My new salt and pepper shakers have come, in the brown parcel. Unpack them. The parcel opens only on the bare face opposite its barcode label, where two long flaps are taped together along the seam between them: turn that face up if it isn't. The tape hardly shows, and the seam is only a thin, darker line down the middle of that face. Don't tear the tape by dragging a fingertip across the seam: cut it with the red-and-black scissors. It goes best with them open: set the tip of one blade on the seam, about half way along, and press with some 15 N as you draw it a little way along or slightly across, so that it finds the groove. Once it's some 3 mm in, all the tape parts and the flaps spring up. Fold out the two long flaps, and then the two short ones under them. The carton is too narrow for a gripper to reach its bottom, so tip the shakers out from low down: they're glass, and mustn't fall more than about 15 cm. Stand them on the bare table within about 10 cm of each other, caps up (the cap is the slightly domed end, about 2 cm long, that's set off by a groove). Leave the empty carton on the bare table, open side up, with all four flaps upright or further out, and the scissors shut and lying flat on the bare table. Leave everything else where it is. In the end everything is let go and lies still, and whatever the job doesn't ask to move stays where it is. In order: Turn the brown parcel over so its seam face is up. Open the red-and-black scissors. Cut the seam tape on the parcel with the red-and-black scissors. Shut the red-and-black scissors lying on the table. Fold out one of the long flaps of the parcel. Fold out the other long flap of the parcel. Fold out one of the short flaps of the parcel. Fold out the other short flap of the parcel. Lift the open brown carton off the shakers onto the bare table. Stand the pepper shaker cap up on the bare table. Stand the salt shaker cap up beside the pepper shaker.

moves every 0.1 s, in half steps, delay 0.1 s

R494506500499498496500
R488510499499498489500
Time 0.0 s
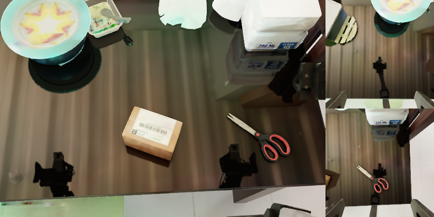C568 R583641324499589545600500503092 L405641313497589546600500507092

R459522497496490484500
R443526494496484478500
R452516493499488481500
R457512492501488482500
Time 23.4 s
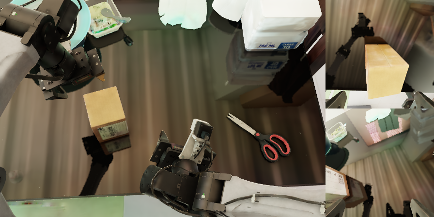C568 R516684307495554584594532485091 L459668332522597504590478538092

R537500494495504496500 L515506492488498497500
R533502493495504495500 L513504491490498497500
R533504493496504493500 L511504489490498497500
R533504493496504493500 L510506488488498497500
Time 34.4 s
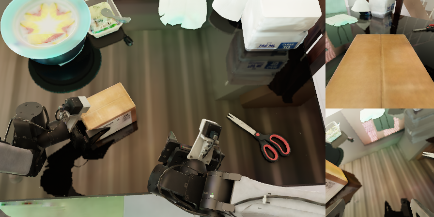C568 R521684306498556583594529482091 L464701327582530549553496415081

L502486507514502496490
L503490505511502497490
L503492505509502496490
L501494504507502496490
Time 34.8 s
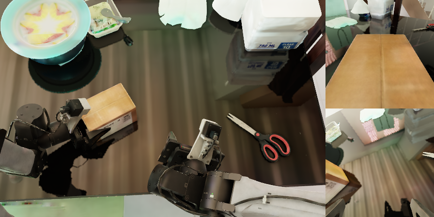C568 R521684306498556583594529482091 L465702327582528549552498414081

L501496504
L501500502
hold
hold
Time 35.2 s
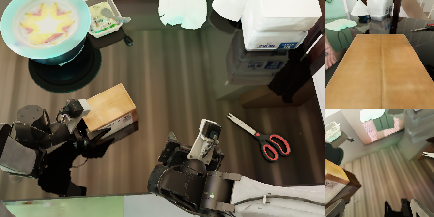C568 R521684306498556583594529482091 L465703327583527549551500414081

L499496502
L499496504
L499496502
L499496502
L499496504
L499496502
L499496502
L499496502
L499496504
L499496502
L499498502
L499498502
L499498502
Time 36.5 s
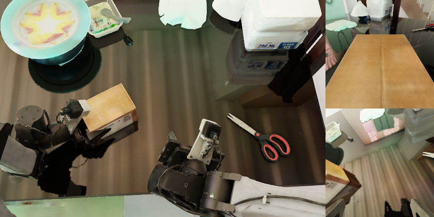C568 R521684306498556583594529482091 L465703327583526549551500414081

hold
hold
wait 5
R509506498496508507460 L501498502499500502514
R518512495490514512460 L501498502499500502512
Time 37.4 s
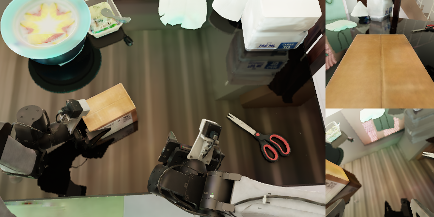C568 R521684306498556583594530482071 L465703327583526549551499414083

R531516494486524519467 L496500493498502501509
R543520495481532524486 L491500481496506501500
R551522496477536529493 L476494468496506501500
R554520494476538533500 L466488457498508501500
